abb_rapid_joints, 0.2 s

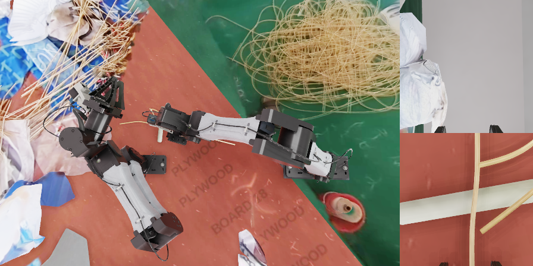R joints 75 125 83 -19 -4 -1, 127 188 15, 7 50 -87, 97 -22 -5, 31. L joints 39 15 12 13 63 -101, 220 295 265, 91 -41 8, -6 6 100, 32. Camera -5 -6 844, 15 11 -98, 2 -99 -11
T_ROB_R: MoveAbsJ [74.6,124.6,83.5,-18.9,-3.9,-0.7], vmax, fine, tool0;
T_ROB_R: g_MoveTo 31.2;
T_ROB_L: MoveAbsJ [38.5,15.2,11.7,13.5,62.7,-100.6], vmax, fine, tool0;
T_ROB_L: g_MoveTo 31.8;

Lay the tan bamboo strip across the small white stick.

T_ROB_R: MoveAbsJ [74.6,121.8,84.4,-22.6,-3.6,-0.7], vmax, fine, tool0;
T_ROB_R: g_MoveTo 32.0;
T_ROB_L: g_MoveTo 31.7;
